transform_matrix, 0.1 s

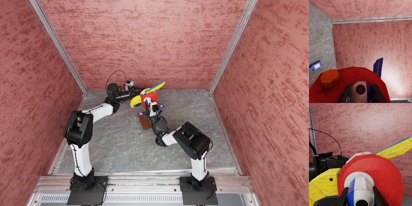R 394 -24 265, 89 32 34, 35 -94 -5, 30. L 475 15 275, 30 -96 1, -5 0 100, 30. Camera -124 -60 889, 64 0 -77, 0 -100 0
right matrix: -0.303 0.352 0.886 0.394 -0.160 -0.935 0.316 -0.024 0.940 -0.046 0.339 0.265; gripper: 0.030
left matrix: 0.954 -0.052 0.296 0.475 0.296 -0.003 -0.955 0.015 0.050 0.999 0.013 0.275; gripper: 0.030

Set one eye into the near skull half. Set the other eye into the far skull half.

right matrix: -0.291 0.359 0.887 0.399 -0.168 -0.932 0.322 -0.020 0.942 -0.056 0.332 0.266; gripper: 0.000
left matrix: 0.963 -0.043 0.266 0.465 0.266 -0.005 -0.964 0.010 0.043 0.999 0.007 0.273; gripper: 0.000
